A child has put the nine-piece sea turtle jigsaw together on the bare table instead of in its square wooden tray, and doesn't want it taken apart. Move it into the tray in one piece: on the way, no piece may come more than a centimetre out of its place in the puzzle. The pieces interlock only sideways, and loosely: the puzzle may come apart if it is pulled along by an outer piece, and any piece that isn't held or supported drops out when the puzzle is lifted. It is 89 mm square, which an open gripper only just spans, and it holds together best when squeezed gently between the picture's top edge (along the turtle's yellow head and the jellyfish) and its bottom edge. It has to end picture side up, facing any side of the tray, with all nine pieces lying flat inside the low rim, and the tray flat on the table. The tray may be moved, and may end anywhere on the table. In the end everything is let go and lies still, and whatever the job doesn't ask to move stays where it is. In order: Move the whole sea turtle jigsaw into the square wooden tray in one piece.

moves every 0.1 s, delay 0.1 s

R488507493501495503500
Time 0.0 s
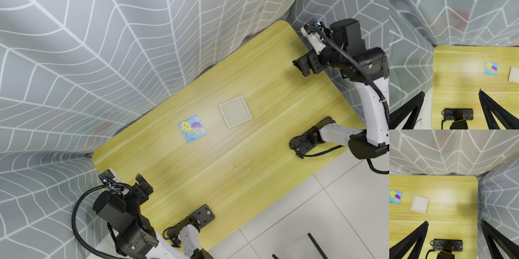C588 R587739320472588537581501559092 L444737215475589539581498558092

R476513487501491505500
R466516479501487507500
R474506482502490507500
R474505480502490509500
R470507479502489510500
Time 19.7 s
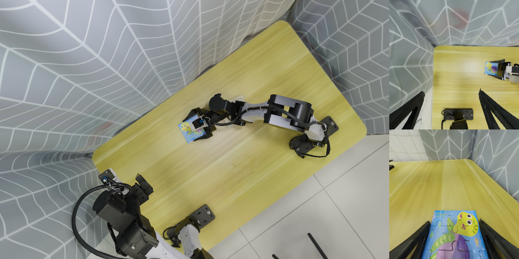C588 R491808261418536456453501588085 L444737215475589539581498558092

R501503501
R501504501
R501504501
R501504501
R501504501
R501504501
R501504501
R501503501
R501503501
R501503501
R501503501
R501504501
R500503501
R501504501
R501504501
R501503501
R501504501
R501504501
R501504501
R501504501
R501503501
R501504501
R501503501
R501503501
R501503501
R501503501
R500503501
R501504501
R500503501
R501504501
R501503501
R501503501
R501504501
R500503501
R501504501
R500503501
R501503501
R501504501
R501503501
R501503501
R501504501
R500503501
R501503501
R500503501
R500503501
R500503501
R500503501
R500503501
R500503501
R500503501
R500503501
R501502501503501500490
R501501501505501501490
R501501501505501501490
R501501500505501501490
R501501500504501501490
R501501500504501501490
R501502500504501501490
R501502500504501501490
R501501500504501501490
R501502500504501501490
R501502500504501501490
R501501500504501501490
R501501500504501501490
R501502500504501501490
R501501500504501501490
R501501500504501501490
R501501500504501501490
R501502500504501501490
R501502500504501501490
R501502500504501500490
R501502500504501500490
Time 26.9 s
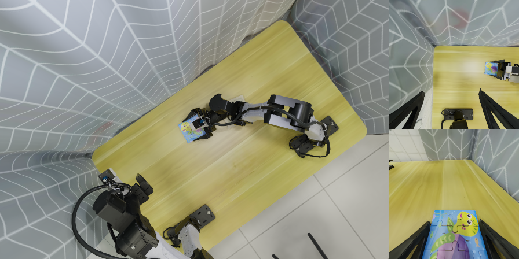C588 R491808261417536456453500588084 L444737215475589539581498558092

R501501500504501501490
R501501500504501501490
R501501500504501500490
R501501500504500500490
R501501500504500500490
R501501500504500501490
R500500500505500501490
R501501500505500501490
R501501500505500501490
R501501500505500501490
R501501500505501501490
R501501500505501500490
R501502500504501500490
R501501500504501500490
R501501500505501501490
R501501500505501501490
R501501500505501501490
R501501500505501500490
R501502500505501500490
R501501500505501500490
R501503500501501499490
R501504501498501497490
R502504501498501497504
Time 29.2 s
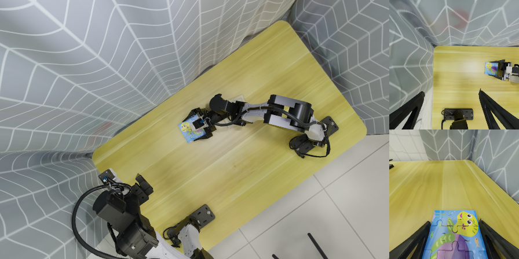C588 R491807261417535457453499588084 L444737215475589539581498558092

R503503502
R502502502500501498514
R502503502500501498508
R502502502500501499506
R502502502
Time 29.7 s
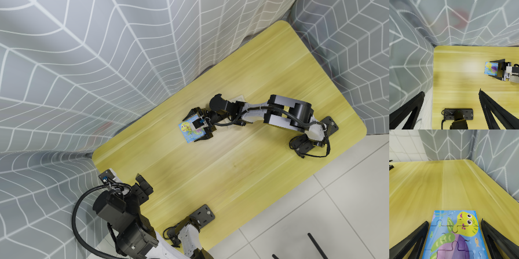C588 R491808261417536457454500589091 L444737215475589539581498558092

R503503502
R503503502
R503503502
R503503502
R503503502
R503503502
R503503502
R503503502
R503503502
R503503502
R501493503500501500500
R499482503501501503500
R498478503501501504500
R497475503502501505500
R497476504502501505500
R497476504502501505500
R496476504501501505500
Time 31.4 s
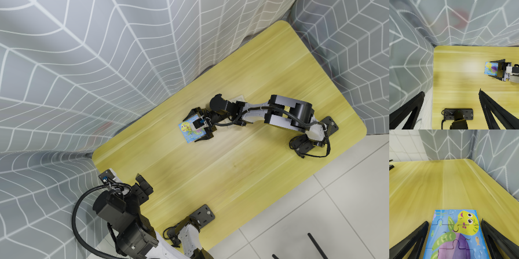C588 R492808261418536457454501589091 L444737215475589539581498558092

R496476504501501505500
R496476504502500505500
R496476504502500505500
R495476504502501505500
R495476504501501506500
R495476504501501506500
R495476504501501506500
R495476504501501506500
R495476504501501506500
R495476504501501506500
R495476504501501506500
R495476504501501506500
R495477504501501505500
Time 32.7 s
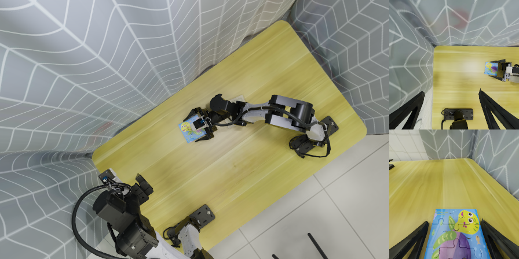C588 R492807260418537457454501589091 L444737215475589539581498558092

R494478503501500505500
R495484502501500504500
R496490502
R497491502
R497491502
R496491501
R497491501
R497491501
R497491501
R496494502
R496497502500500501500
R497500501
R497501501500499500500
R496503501
R496506501500499499500
R496506502
R496505502
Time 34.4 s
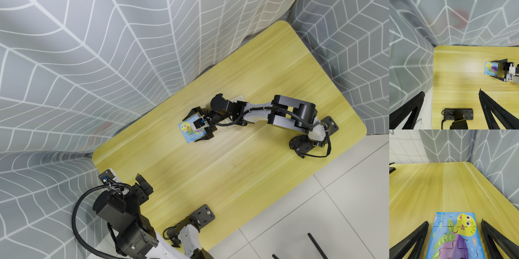C588 R492804261417535457454500589091 L444737215475589539581498558092

R496504502
R495504502
R495504502
R495504502
R495504502
R495504502
R496504501
R499505500
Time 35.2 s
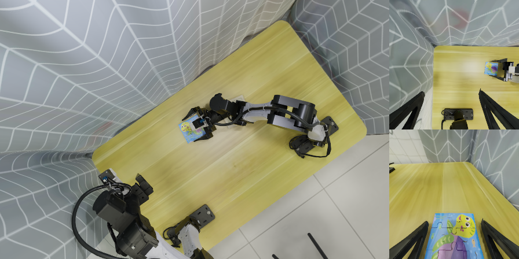C588 R491805261417535457454500589091 L444737215475589539581498558092

R500503500
hold
hold
hold
hold
hold
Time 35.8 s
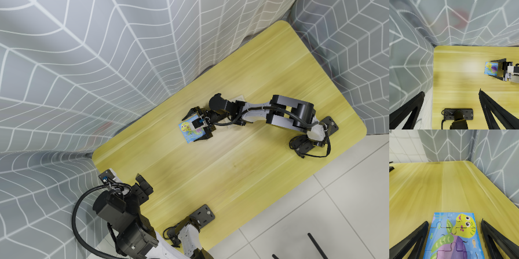C588 R491806261417536457454500589091 L444737215475589539581498558092

hold
hold
R501501501
R502503501
R502503501
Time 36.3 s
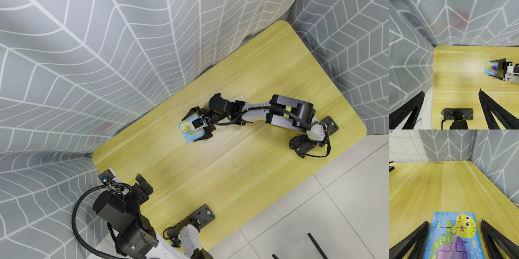C588 R491806261417536456453500588091 L444737215475589539581498558092

R502502500
hold
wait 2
R502501500499499500500
R502502500
R502502500
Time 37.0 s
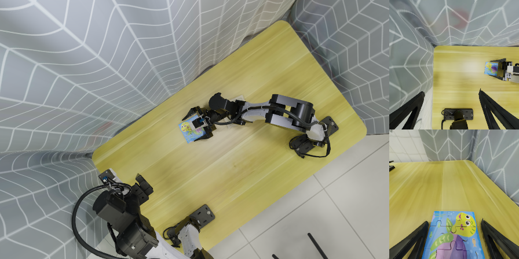C588 R491806261418536456453501588091 L444737215475589539581498558092

hold
hold
hold
hold
hold
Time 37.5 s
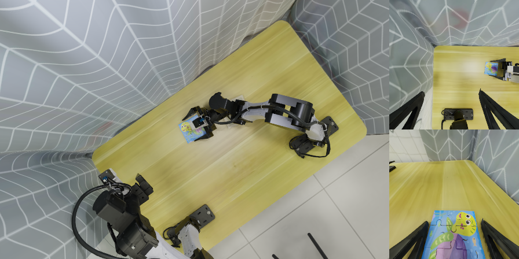C588 R491806261418535455452501588091 L444737215475589539581498558092

hold
R501501499500499499500
R501500497
R501500498
hold
R500500498
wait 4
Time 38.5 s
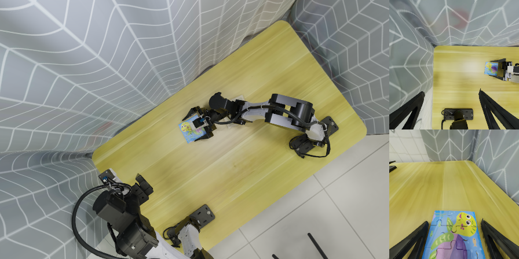C588 R492807261418535455452501588091 L444737215475589539581498558092

hold
R499498499
R499498499
R499497499
R499498499
R499498500
R499498500
R499498500
R499498499
R499498499
R499498500
R499498500
R499497500
R499498500
R499498500
R499497500
R499497500
R499498500
R499497499
R499497499
R499498500
R499499500
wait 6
R499500500
R499500499501500500500
R499501499
hold
R499503500
R500504499
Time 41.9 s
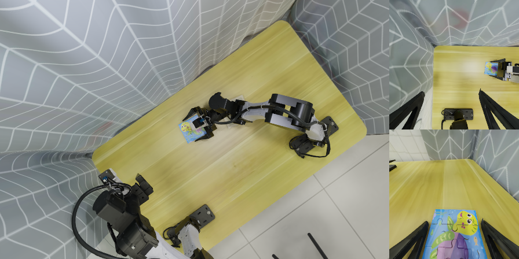C588 R492807261419536455452501588091 L444737215475589539581498558092

R500504499
R500504499
R500504499
R500504499
R500504500
R500503500
R500502500
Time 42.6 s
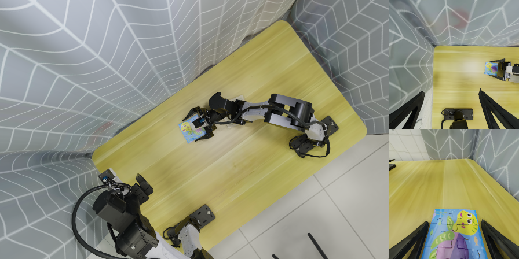C588 R492808261419536455452501587091 L444737215475589539581498558092

R500502499
R500502500
R500502500
R500502500
R500502500
R500502500
R500502500
R500502500
R500502500
R500502500
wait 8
R501502499499500498500
R500502499
hold
R501502500
R502502500
R502502500
R502502500
R502502500
R502502500
R502502500
R501502500
R500498501499500500500
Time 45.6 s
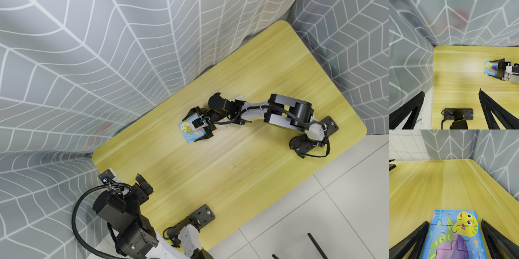C588 R491808261419536455452501587091 L444737215475589539581498558092

R500495501499501501500
R501496501
R501498501
R502499501
R502500501499501500500
R502500500
R502500500
R502500501
R502500501
R502500500
R502500500
R502500500
R502500501
R502500500
R503500500
R503500500
R502500500
R503500500
R503500500
R503500500
R503500500
R502500500
R502500500
R502500500
hold
R502500500
R502500500
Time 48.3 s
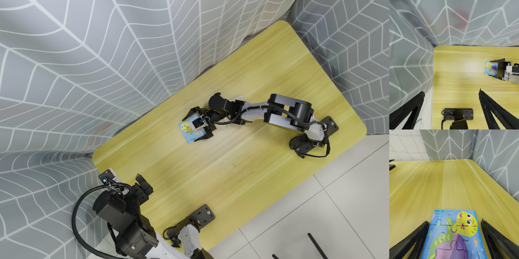C588 R491808261418536455452501588091 L444737215475589539581498558092

hold
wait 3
R502500500
R502500500
hold
hold
